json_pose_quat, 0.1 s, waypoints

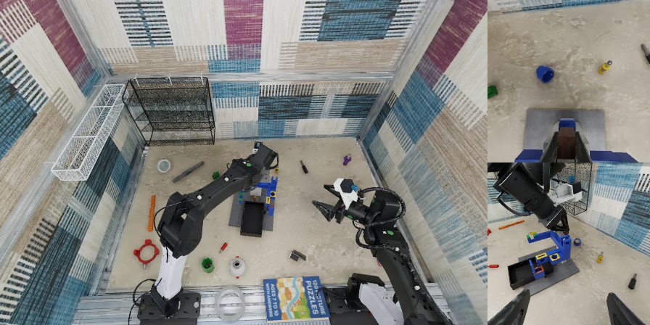R 276 -211 228, 65 73 -21, 74 -67 -1, 73. L 433 -6 156, 62 -11 -78, -16 -99 0, 13. Camera -112 48 915, 62 0 -79, -3 -100 -2
{"right": {"position": [0.276, -0.211, 0.228], "rotation": [0.259, -0.710, -0.314, -0.574], "gripper": 0.073}, "left": {"position": [0.433, -0.006, 0.156], "rotation": [0.029, 0.939, -0.076, 0.334], "gripper": 0.013}}

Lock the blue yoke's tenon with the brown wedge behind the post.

{"right": {"position": [0.276, -0.211, 0.229], "rotation": [0.258, -0.713, -0.314, -0.572]}, "left": {"gripper": 0.000}}
